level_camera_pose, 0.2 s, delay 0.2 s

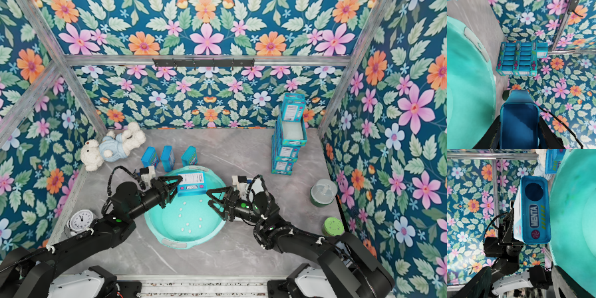R -40 691 352, -93 3 37, 3 100 -2, 66. L -151 697 417, 73 15 67, 15 -99 6, 33. Camera 905, 0 78 63, 100 0 0
R490673338407503537503600498066 L462674354573515567515401506033

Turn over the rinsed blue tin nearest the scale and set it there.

R489671338407500537500600500066 L461671350574503567503400501023
